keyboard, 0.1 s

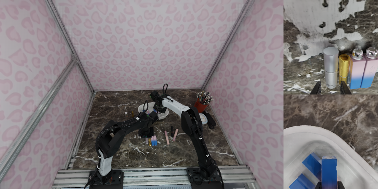R 158 850 561, 16 94 29, 87 1 -49, 23. L 31 844 321, 7 99 -8, 100 -7 -1, 27. Camera 893, 0 75 66, 100 1 0

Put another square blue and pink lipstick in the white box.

R> r8 s1 z12 L> f5 k1 j1 x1
